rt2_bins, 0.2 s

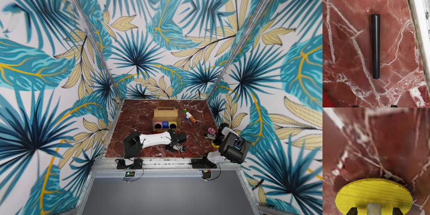R 163 -468 28, -10 -19 -98, 85 -53 1, 34. L 114 -25 96, 6 -2 -100, -94 35 -7, 30. Camera -105 62 890, 63 -2 -78, -1 -100 2

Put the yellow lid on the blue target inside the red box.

0 128 128 128 128 128 129 174 128 128 128 128 128 128 172
